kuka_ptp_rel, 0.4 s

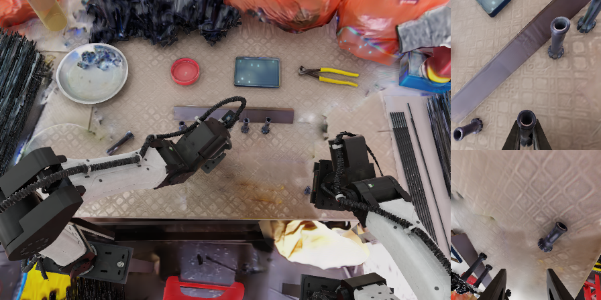R joints 20 71 41 -39 -4 107, 244 -202 70, 32 18 -93, -94 -3 -33, 41. L joints -45 98 50 -7 -18 -2, 318 56 43, 60 -17 -78, -54 -81 -23, 13. Camera 8 -14 853, 34 4 -94, 14 -99 1

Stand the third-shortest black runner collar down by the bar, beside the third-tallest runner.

R: PTP_REL {A1 -7.43, A2 4.32, A3 1.09, A4 -2.72, A5 -8.73, A6 5.10}
R: GRIP(41.7)
L: PTP_REL {A1 -1.33, A2 7.81, A3 -7.89, A4 28.66, A5 -7.25, A6 -4.36}
L: GRIP(0.0)
